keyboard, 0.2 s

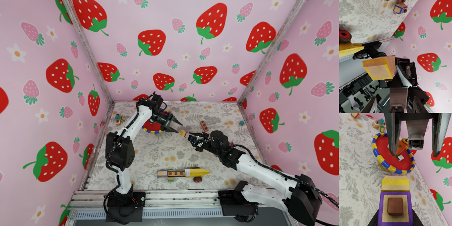R 126 682 389, -69 37 63, 37 -57 74, 31. L 60 635 414, 87 43 -25, 49 -66 57, 43. Camera 904, 1 78 63, 100 -2 0

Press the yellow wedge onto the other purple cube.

R> a10 f20 w3 k4 q3 l1 x31 L> a8 f3 i5 j2
